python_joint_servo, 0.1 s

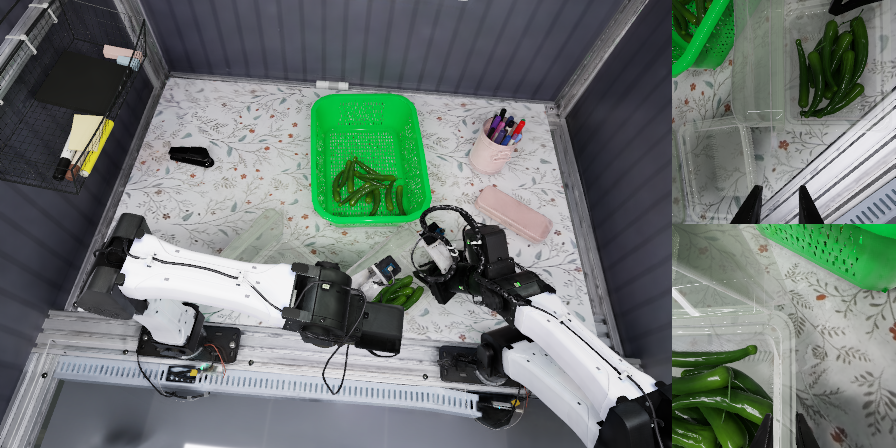R joints 22 46 17 -24 -23 -14, 175 -161 54, 36 58 -73, 72 -67 -17, 12. L joints -94 91 81 -74 -29 -43, 63 1 173, 48 -12 -87, -69 -67 -28, 21. Camera -158 12 854, 48 2 -88, 8 -100 2
right.servo_j([0.385, 0.808, 0.300, -0.427, -0.394, -0.236])
right.gripper.move(0.012)
left.servo_j([-1.642, 1.589, 1.417, -1.296, -0.504, -0.749])
left.gripper.move(0.021)

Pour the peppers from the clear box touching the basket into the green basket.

right.gripper.move(0.000)
left.servo_j([-1.647, 1.578, 1.398, -1.319, -0.505, -0.763])
left.gripper.move(0.022)
